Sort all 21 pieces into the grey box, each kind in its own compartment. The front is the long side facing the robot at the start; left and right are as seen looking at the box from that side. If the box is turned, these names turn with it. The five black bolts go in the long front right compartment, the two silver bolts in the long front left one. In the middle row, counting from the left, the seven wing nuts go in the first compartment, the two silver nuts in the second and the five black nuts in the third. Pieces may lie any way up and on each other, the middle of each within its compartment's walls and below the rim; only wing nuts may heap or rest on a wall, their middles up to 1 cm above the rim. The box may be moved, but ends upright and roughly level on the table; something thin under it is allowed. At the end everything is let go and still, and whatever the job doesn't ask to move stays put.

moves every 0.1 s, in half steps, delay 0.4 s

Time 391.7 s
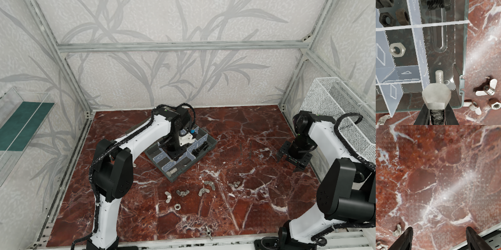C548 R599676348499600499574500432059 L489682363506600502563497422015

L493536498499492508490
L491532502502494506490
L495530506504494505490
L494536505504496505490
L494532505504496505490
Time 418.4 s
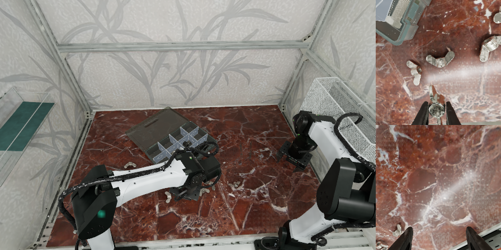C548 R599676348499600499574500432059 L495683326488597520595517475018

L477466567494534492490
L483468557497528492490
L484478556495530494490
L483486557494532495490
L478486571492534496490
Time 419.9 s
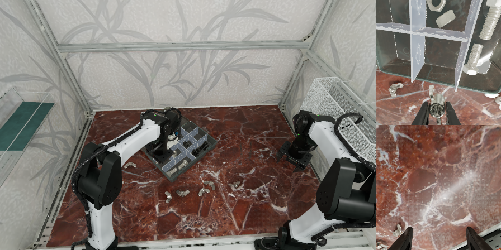C548 R599676348499600499574500432059 L469683361487599508574515434018

L529538523506504491490
L529532523505502489490
L526528518505502489490
L525522517505502489490
L522520513504502492490
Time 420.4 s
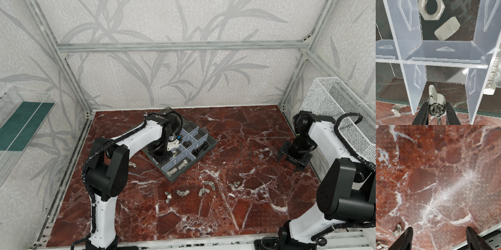C548 R599676348499600499574500432059 L469692366487599506567513427018

L522518513504502492490
L522516513504502492490
L521516512504500492490
L520512510504500492490
L519508509502500493490
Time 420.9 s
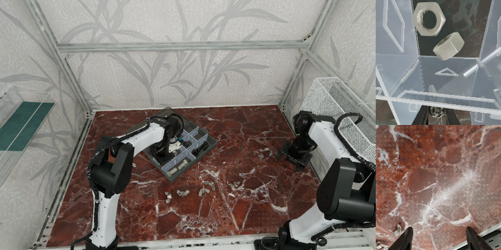C548 R599676348499600499574500432059 L470698368488599507566513426018

L519502509502500493490
L519498509502500493490
L519496509504500492490
L519494509504500492490
L517494510504500492490
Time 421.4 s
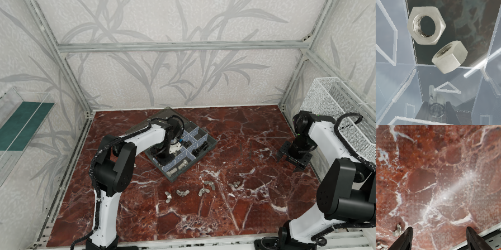C548 R599676348499600499574500432059 L471701369488599507566513426018

L513494508502500493490
L510494507502500493490
L510494507
L506494505
L504494505
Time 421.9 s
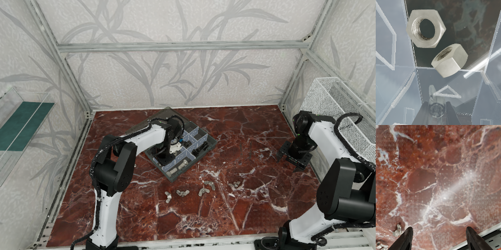C548 R599676348499600499574500432059 L471701369489599508566513426018

L500496503
L498496501
L498496501
hold
L497496500
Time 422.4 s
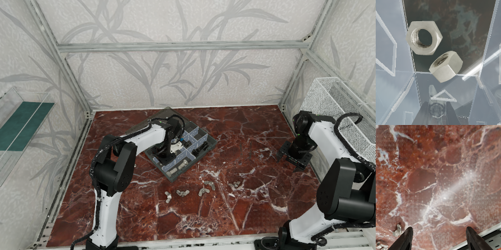C548 R599676348499600499574500432059 L473701370492599508567512426018

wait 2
L498498497500500503514
L498496497500500503507
L498496497498500501506
L499494498
L495474494
L492454489
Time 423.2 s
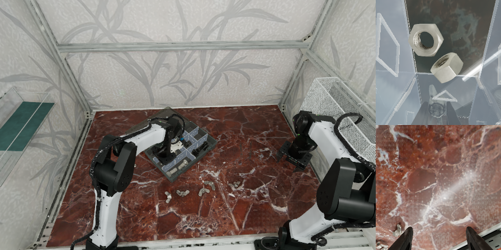C548 R599676348499600499574500432059 L473701370492599508567512426023

L486418478
L484384472
L488380469505502496500
L490396465
L509438451498506494500
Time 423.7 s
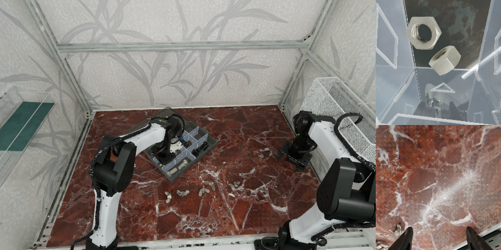C548 R599676348499600499574500432059 L472699368491599507567511426025

L530470443496510491500
L557494436496512488515
L568510430497512485515
L576516434498508484509
L554514458499504486500
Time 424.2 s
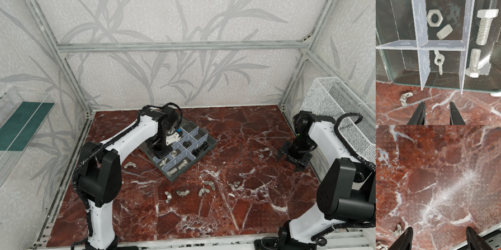C548 R599676348499600499574500432059 L471679365494599511566513426025

L556516464503502483518
L560518463503502483517
L570524454503504483510
L565518460504504485500
L566520461503504483506
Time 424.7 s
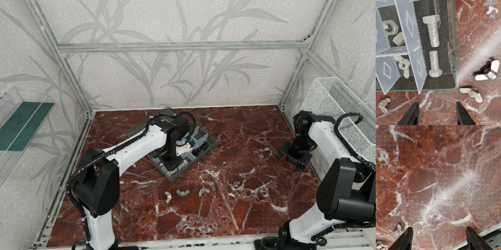C548 R599676348499600499574500432059 L483680352500600509559507420043

L566522464504502482506
L574526458506504481500
L563524464504502482500
L566526464504504482500
L569528469505504479500
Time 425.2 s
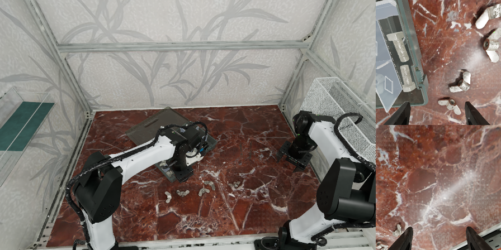C548 R599676348499600499574500432059 L494684345507599510556505417060

L570534466505504479500
L566542471503506480500
L554544483504504482500
L540542493502502486500
L527548500500500490500
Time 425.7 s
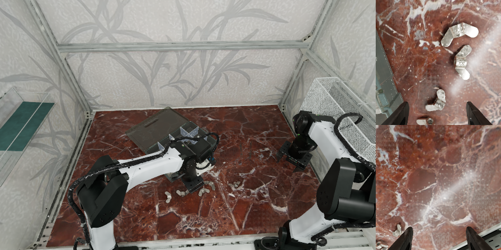C548 R599676348499600499574500432059 L506690337515598512553503415062

L522548499498500494500
L516548498
L513546498
L512542496
L511542495
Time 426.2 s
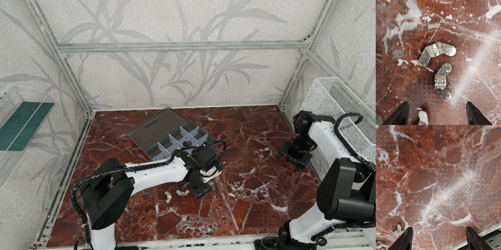C548 R599676348499600499574500432059 L513694335523596515550501414062

L511542495
L508540494
L507536492
L504530492
L503526490
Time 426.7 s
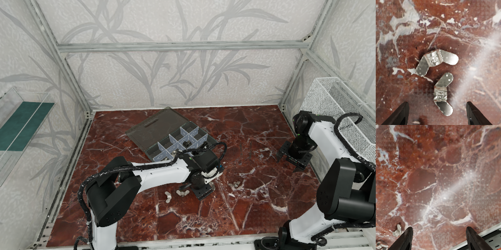C548 R599676348499600499574500432059 L515698336524596515551501414062

L502526489
L500526490
L500526490
L500522490
L501514494
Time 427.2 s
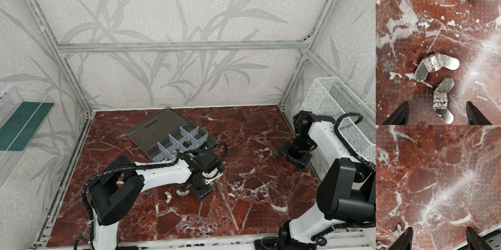C548 R599676348499600499574500432059 L516700336524596516551501414062

L503504498
hold
hold
hold
hold
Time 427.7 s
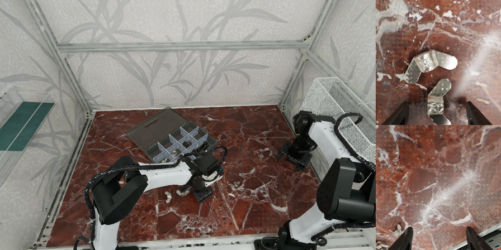C548 R599676348499600499574500432059 L516703335524596514550500414062

L497498500500500500460
L497498500500500500460
L497498500500500500460
L497496500501500502477
L497494500500500500482
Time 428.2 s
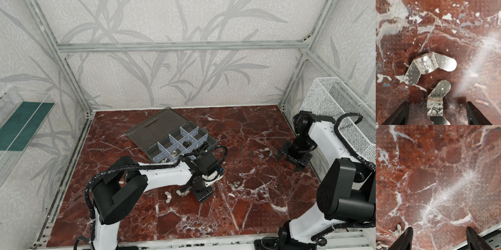C548 R599676348499600499574500432059 L516703335525596514550499414054

L497494500500500500482
L490472497501500502482
L485450493
L477426492
L476404495500498500490
L466398515500496500490
L455404533497492502490
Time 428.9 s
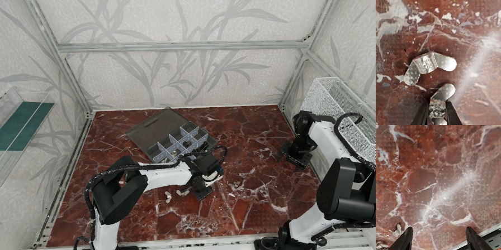C548 R599676348499600499574500432059 L516703334524596513550499414019

L436422545495492506490
L423434551494492509490
L421438548493494510490
L445444533496500505490
L446446535496500505490
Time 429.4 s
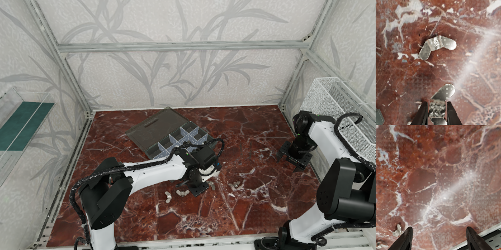C548 R599676348499600499574500432059 L510692335521597511553498415019

L442452535496500505490
L433450544495500506490
L444458541496498505490
L442466540496500508490
L440478539493500510490
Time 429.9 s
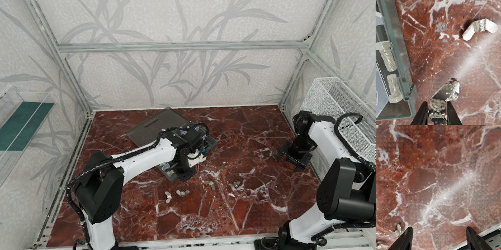C548 R599676348499600499574500432059 L497685344514599507559498419019

L428480548491498512490
L438482541493498510490
L438484543493498510490
L438488543492500513490
L439490545492500513490
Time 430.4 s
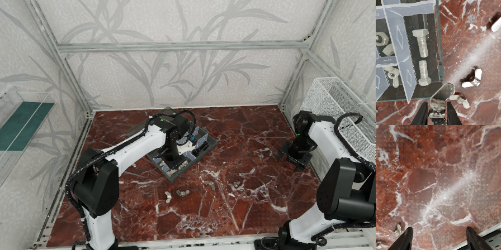C548 R599676348499600499574500432059 L486680353510599506562498422019

L445504540492498516490
L452516530492496516490
L480540520494498512490
L494554512497500510490
L499548513499502506490
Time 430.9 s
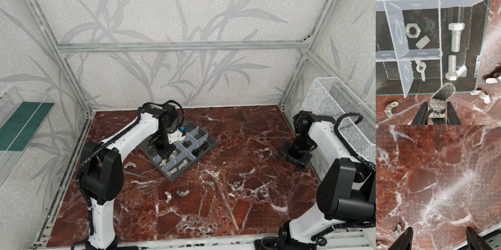C548 R599676348499600499574500432059 L476679364506600502566498425019

L502546509
L503542510
L503540508
L502536506
L502530506
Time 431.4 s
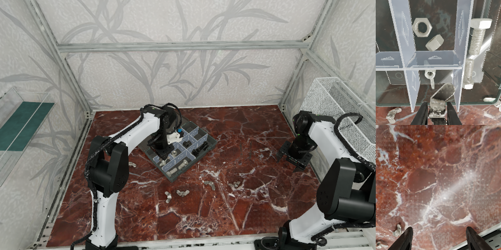C548 R599676348499600499574500432059 L474687367502600499567497426019

L501524504
L500522503
L500522500
L499522498499498506490
L497520500499498506490
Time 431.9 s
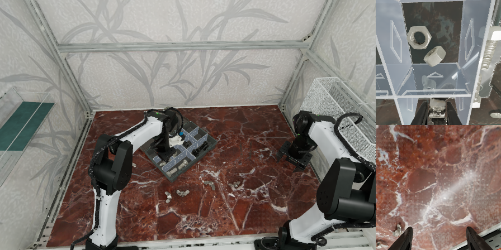C548 R599676348499600499574500432059 L475694369502600499567498426019

L497514500
L494510499
L494506499
L494504499
L494504499
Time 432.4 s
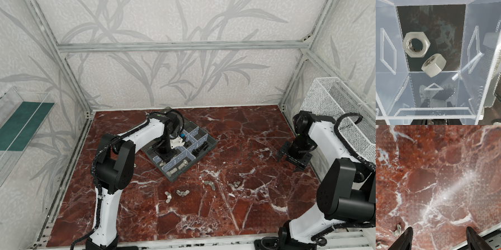C548 R599676348499600499574500432059 L476697369502600499567498426019

L494504499
L496502498
L496502498
L496502498
hold
hold
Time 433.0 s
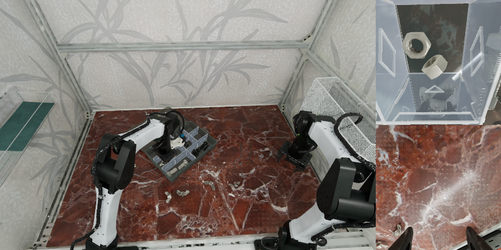C548 R599676348499600499574500432059 L476698369501600500568499426019

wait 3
L499498498498500501514
L499498498498500501508
L499496498500500500506
L500494503
L496474501
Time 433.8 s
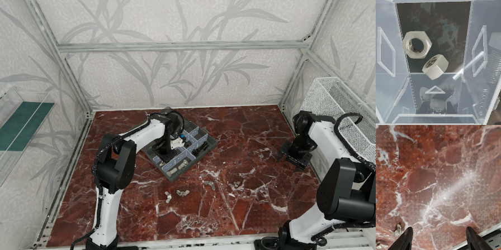C548 R599676348499600499574500432059 L476698369500600500568499426019

L489454498
L481420494
L478386494
L482376496505510494500
L485380493506520491500
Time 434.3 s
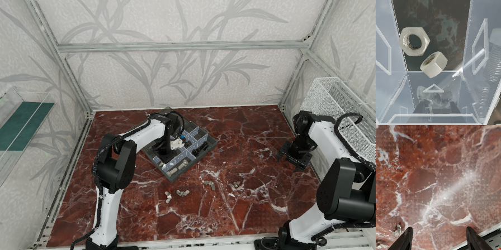C548 R599676348499600499574500432059 L475698368499600498568499426027

L509410481502534489500
L531440468499544488500
L556460461498552484500
L576466462500556480500
L590470461502556476504
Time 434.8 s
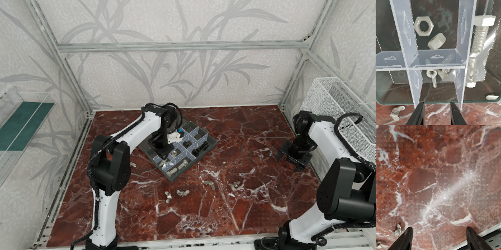C548 R599676348499600499574500432059 L473685367499600497565499424027

L594474463502556476500
L594480466504554475506
L596486469505554474500
L573486484505538476500
L575492484505538476500
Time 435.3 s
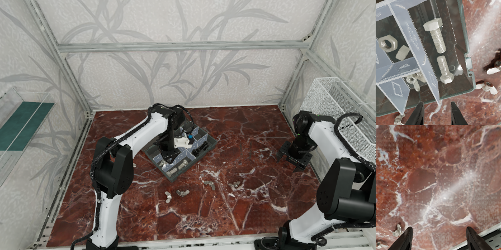C548 R599676348499600499574500432059 L482683360502600492540492409029

L581500482503542478500
L568500487503534480500
L579506482502538479500
L585508480502542476500
L569502489503534478500
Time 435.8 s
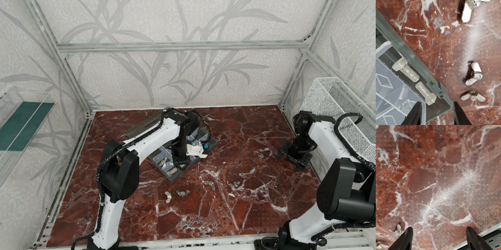C548 R599676348499600499574500432059 L496683354509599491513490401033

L577504486504538475500
L577504486504538475500
L569502489505534476500
L568504487505534476500
L562502489503534478500
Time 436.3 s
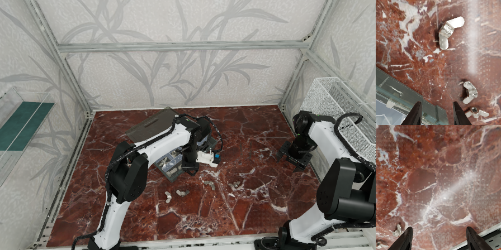C548 R599676348499600499574500432059 L507687349512599489491490401033

L556502491503532478500
L551504492502528479500
L545502494503524480500
L538502494501520482500
L534504495503518483500
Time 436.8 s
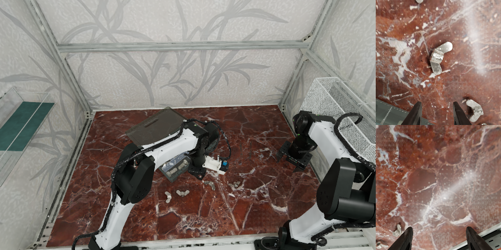C548 R599676348499600499574500432059 L515690346517598487472493404033

L530510493501518484500
L527514490499516486500
L525514489498516487500
L523508491497512490500
L520504493497510490500
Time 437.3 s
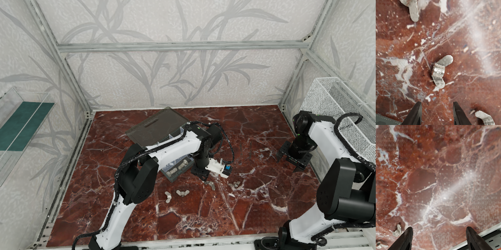C548 R599676348499600499574500432059 L520692346521597488461497408033

L518500491497508490500
L517496493497506490500
L516496491496506491500
L516496491496506491500
L513498491497504492500
